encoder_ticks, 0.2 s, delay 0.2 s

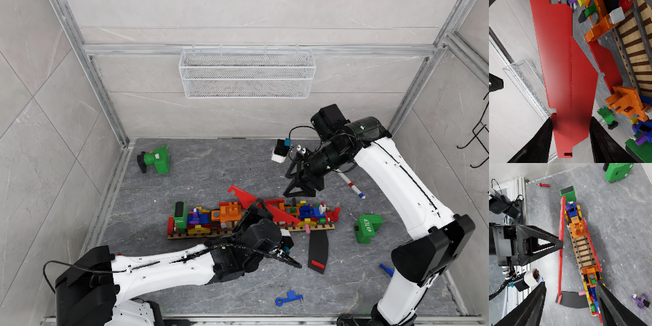R joints 26 103 113 -82 -33 -47, 303 -59 293, 0 61 -79, 98 -17 -13, 64. L joints -65 80 48 -2 -52 87, 273 27 219, 92 -16 -35, -24 46 -85, 47. Camera -120 65 888, 64 -1 -77, 0 -100 1
2339,3224,3338,1118,1669,1516,64,1305,2958,2592,2029,1461,3042,47

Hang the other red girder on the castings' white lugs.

2340,3226,3338,1106,1656,1515,65,1317,2968,2581,2213,1435,3146,36
